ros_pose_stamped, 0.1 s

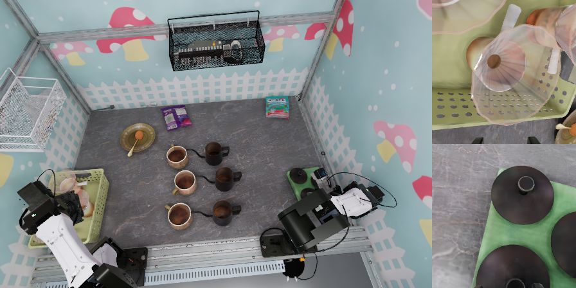R 159 -429 90, 60 21 -77, 35 -94 1, 36. L 162 425 157, 44 22 -87, 84 25 48, 31. Camera -137 -48 933, 55 -3 -84, -8 -100 -2
right_pose: {position: {x: 0.1593, y: -0.4289, z: 0.0896}, orientation: {x: -0.925, y: -0.170, z: -0.335, w: 0.054}}
right_gripper: {position: 0.0357}
left_pose: {position: {x: 0.1617, y: 0.4246, z: 0.1568}, orientation: {x: 0.570, y: 0.782, z: 0.223, w: 0.116}}
left_gripper: {position: 0.0309}

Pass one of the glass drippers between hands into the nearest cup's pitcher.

right_pose: {position: {x: 0.1581, y: -0.4267, z: 0.1047}, orientation: {x: -0.926, y: -0.167, z: -0.334, w: 0.059}}
right_gripper: {position: 0.0360}
left_pose: {position: {x: 0.1479, y: 0.4248, z: 0.1560}, orientation: {x: 0.532, y: 0.812, z: 0.208, w: 0.121}}
left_gripper: {position: 0.0308}
